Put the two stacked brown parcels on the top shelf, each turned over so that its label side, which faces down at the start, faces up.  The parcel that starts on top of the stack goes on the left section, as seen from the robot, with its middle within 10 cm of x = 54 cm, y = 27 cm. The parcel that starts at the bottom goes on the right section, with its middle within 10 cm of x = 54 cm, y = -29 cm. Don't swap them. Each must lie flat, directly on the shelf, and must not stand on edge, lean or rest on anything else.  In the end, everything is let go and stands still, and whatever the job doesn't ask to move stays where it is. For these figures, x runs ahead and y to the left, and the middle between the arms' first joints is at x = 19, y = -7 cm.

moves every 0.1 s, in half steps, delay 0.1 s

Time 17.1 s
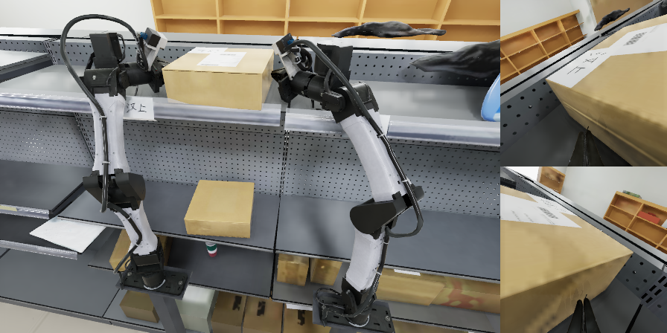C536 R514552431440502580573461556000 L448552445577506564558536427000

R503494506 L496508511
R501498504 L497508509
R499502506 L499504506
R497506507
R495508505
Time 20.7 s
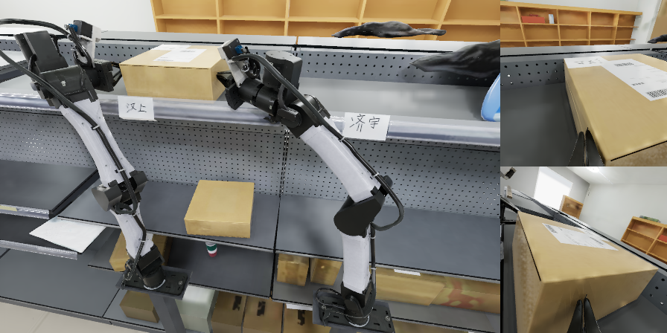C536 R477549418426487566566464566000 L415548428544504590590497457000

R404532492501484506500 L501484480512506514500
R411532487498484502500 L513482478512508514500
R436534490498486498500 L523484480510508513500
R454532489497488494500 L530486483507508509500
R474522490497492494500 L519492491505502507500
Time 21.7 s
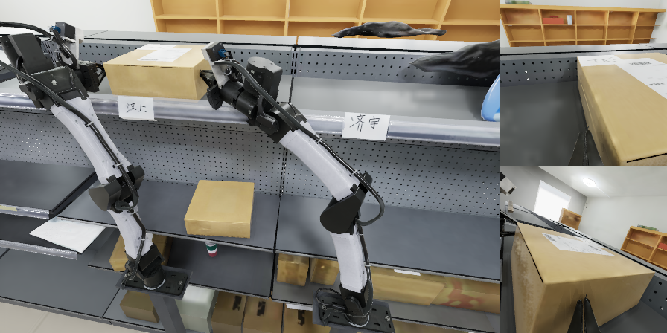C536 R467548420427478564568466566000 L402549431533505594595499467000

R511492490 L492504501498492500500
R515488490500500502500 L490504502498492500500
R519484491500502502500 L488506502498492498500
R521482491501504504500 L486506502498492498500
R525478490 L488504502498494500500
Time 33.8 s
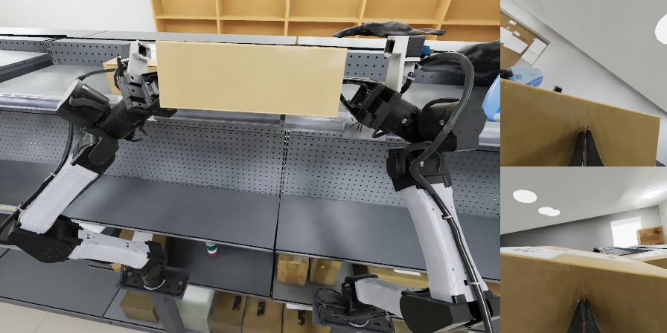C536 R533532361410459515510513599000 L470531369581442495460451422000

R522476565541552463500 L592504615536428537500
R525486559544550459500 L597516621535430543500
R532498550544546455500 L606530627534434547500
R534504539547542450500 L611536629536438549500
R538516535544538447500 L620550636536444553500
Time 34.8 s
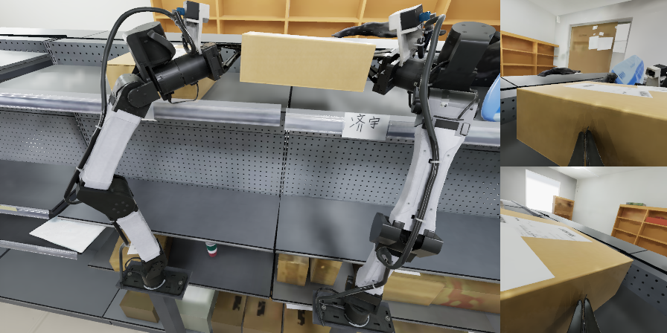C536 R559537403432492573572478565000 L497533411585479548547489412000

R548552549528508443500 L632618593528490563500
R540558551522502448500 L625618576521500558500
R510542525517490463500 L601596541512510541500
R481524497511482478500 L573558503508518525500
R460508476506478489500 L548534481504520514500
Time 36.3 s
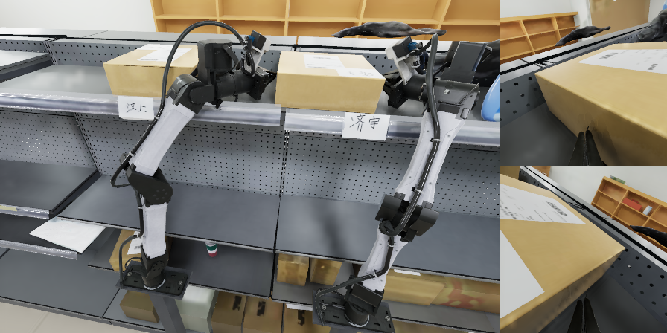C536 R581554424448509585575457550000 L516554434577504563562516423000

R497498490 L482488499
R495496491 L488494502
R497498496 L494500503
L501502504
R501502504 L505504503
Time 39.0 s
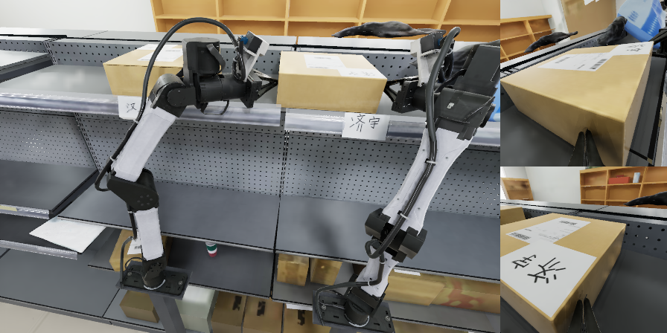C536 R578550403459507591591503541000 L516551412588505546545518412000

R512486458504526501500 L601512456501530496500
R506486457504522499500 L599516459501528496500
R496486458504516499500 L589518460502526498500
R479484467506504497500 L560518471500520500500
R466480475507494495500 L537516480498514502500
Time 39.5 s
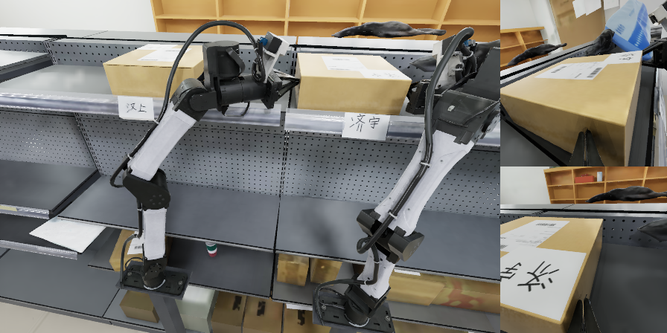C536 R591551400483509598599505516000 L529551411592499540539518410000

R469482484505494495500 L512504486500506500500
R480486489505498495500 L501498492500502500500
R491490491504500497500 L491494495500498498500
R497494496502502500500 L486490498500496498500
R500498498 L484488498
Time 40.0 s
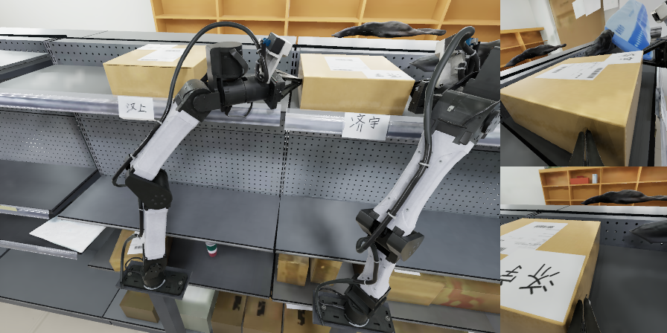C536 R591550400486508599599503514000 L530551411592499540540518410000

R504500499500504502500 L481484497501496496500
R508502501498506502500 L481476495503496493500
R510504500499508504500 L479478497501496494500
R512502500498508502500 L477478495501496494500
R514504500497508505500 L473474496503496493500
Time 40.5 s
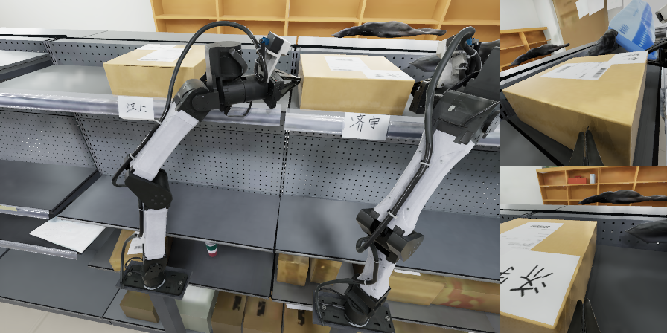C536 R593550401488508599599502512000 L529550412591499542542518411000

R510502498499506504500 L475476494503498493500
R506498497 L474476492503498493500
R501498496 L476478491501500494500
R499498494 L479482493
R497498494 L483484493
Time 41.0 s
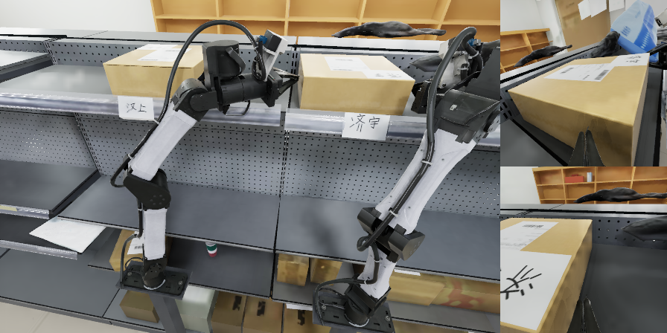C536 R595551401490509599599503510000 L528549412590497544543518412000

R497498492 L483484493
R495498493 L485486492
R495498495 L487488494
L491492495
hold
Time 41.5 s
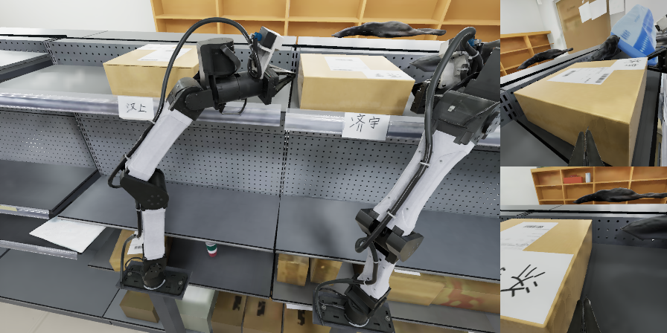C536 R594551400491509599600504509000 L525547411590495544544518412000

L505504503
L507506503
L504504501
L506504501
L506504501
L506504501
L506504501
L506504501
L504504501
R512498486500510498500 L500500488500502502500
R524494470501520496500 L494498477500506502500
R529488451503532493500 L488492459502510500500
R523482438505536491500 L481488444502514500500
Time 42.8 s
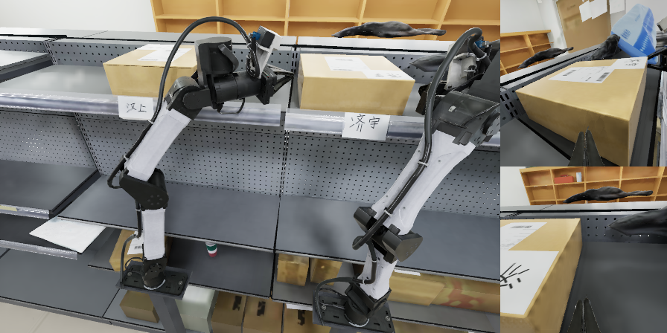C536 R600551398501509600600506499000 L525547411590496544544517412000

R512478429506538489500 L473482429502518500500
R498476436506534487500 L466478426502520498500
R483482458504520489500 L469474440503516495500
R487488470501514492540 L470476446503516495540
R496492474501514494540 L476484451502514498540
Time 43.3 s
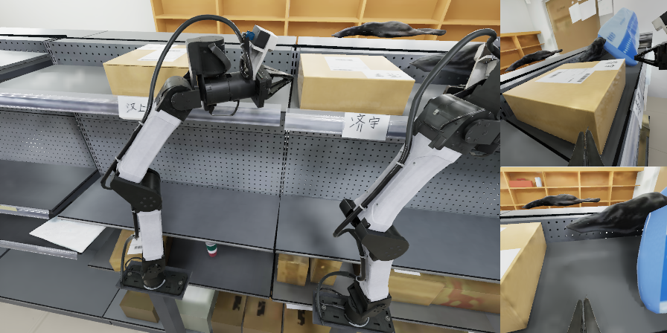C536 R608549386531507595595502469009 L522546402593496536536517408008

R496488476501514492540 L481488452502514500540
R497492480501512492540 L483488456502514498540
R492494489501504494540 L480482465503510495540
R493496493499502496523 L479482469503510495523
R491496493499502496508 L481484470501510496508
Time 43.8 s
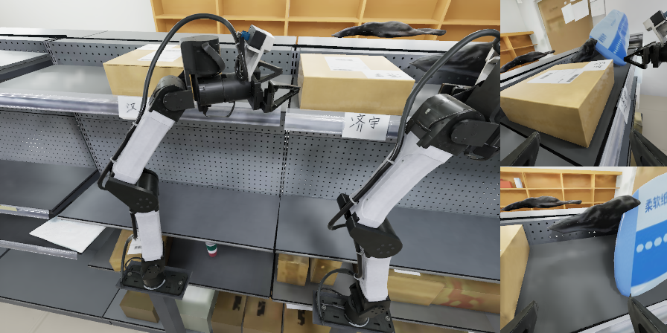C536 R611548380543506590590501457088 L521545397595497531531517407086

R491494491499502494500 L483488470502510498500
R489492492499502494500 L483488468502510498500
R489492494499502494500 L481486467501510496500
R488494498499500492500 L479482471501508496500
R488496502499498494500 L480484475501506496500
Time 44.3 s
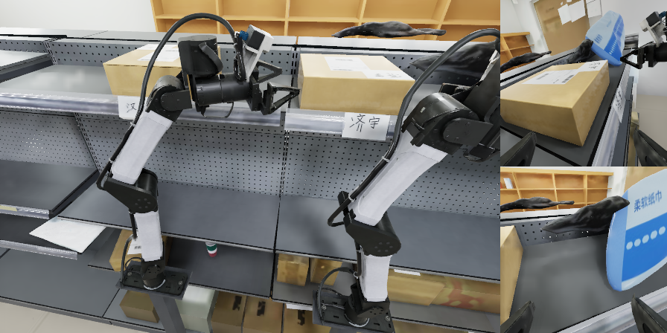C536 R612548378548505588588501452091 L520545394596497529529517406090

R488498504499496496500 L483486478501506496500
R488498504 L485488482501506496500
R488498504 L485488484501506496500
R488498504499496496500 L487490484502506498500
R488498504 L490492485
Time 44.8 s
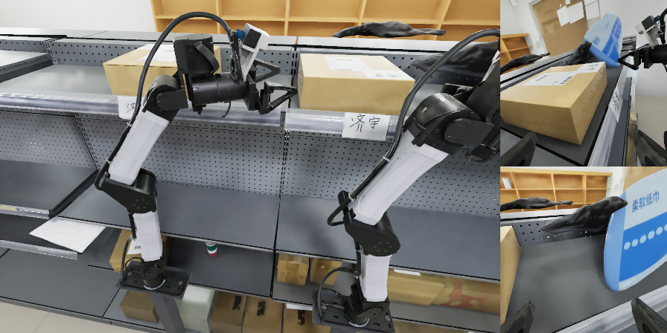C536 R613548378548505587588501452091 L519544393596496528528517406090

R492498503 L495496491
R494498503 L497498494
R496498503 L495498497
R496498501
hold
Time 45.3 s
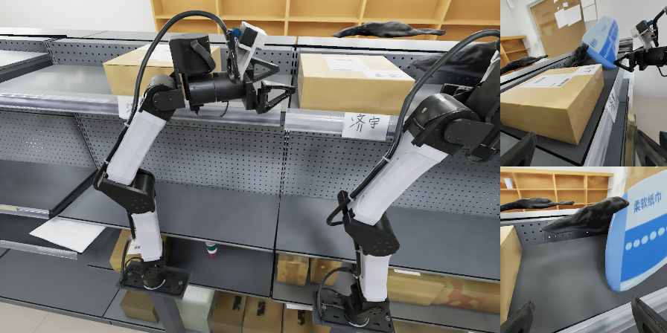C536 R612548378547505588588501452091 L518543391597496526526517405090

R496498501
hold
hold
hold
hold
hold
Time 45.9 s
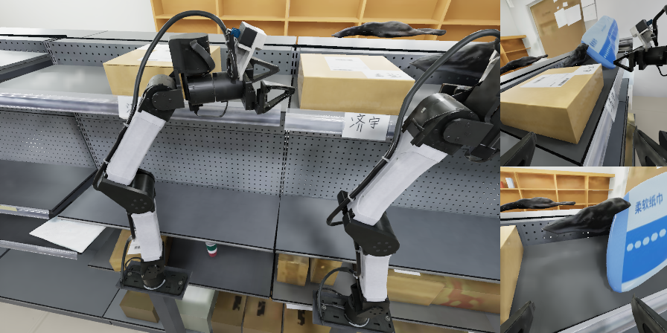C536 R612548378547505588588500453092 L518543391597496526526517405090

hold
hold
hold
hold
hold
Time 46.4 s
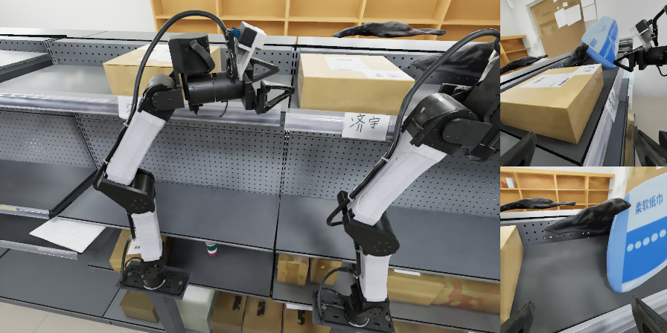C536 R612548378547505588588500453092 L518543391597496526526517405090

hold
hold
hold
hold
hold
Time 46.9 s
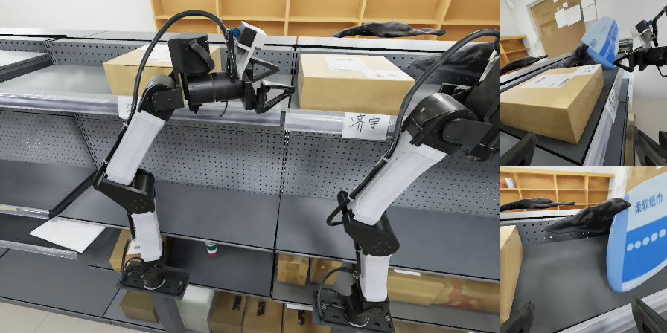C536 R612548378547505588588500453092 L518543391597496526526517405090

hold
hold
hold
hold
hold
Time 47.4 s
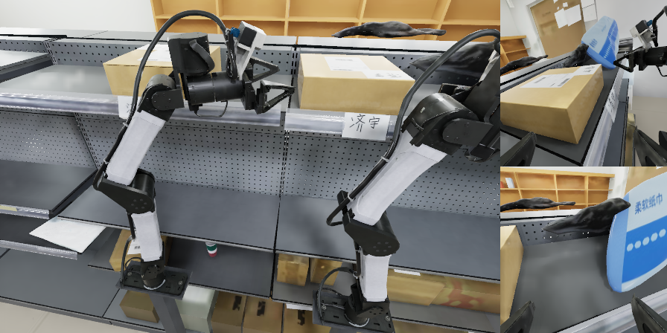C536 R612548378547505588588500453092 L518543391597496526526517405090

done
